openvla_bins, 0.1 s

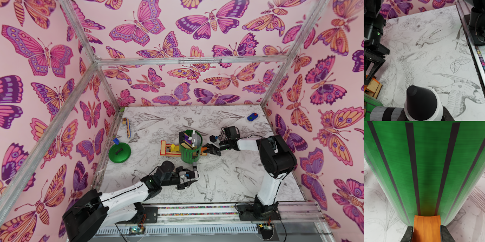R 138 171 916, -92 25 29, -1 -78 62, 28. L 65 282 757, 91 8 41, 11 90 -43, 31. Camera 888, -1 -62 -78

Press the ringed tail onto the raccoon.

128 128 128 128 128 128 0 128 128 128 128 128 128 0
